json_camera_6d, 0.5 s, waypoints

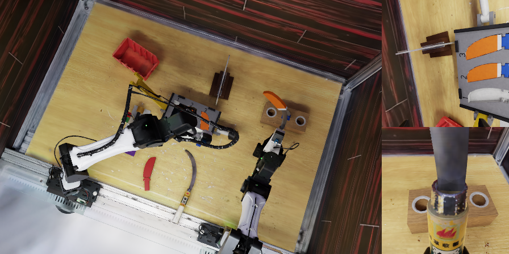R 300 40 1338, 40 -70 59, 90 40 -15, 23. L -3 -32 1226, 43 -27 86, -39 81 44, 55. Camera 1469, 0 -21 -98
{"right": {"position": [0.300, 0.040, 1.338], "rotation": [0.135, -0.597, -0.791, 0.905, 0.399, -0.148], "gripper": 0.023}, "left": {"position": [-0.003, -0.032, 1.226], "rotation": [0.819, 0.521, -0.241, -0.386, 0.810, 0.442], "gripper": 0.055}}

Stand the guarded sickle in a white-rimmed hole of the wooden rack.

{"right": {"position": [0.318, 0.036, 1.343], "rotation": [0.154, -0.473, -0.868, 0.868, 0.484, -0.110], "gripper": 0.000}, "left": {"position": [-0.003, -0.032, 1.226], "rotation": [0.819, 0.521, -0.241, -0.385, 0.810, 0.442], "gripper": 0.056}}
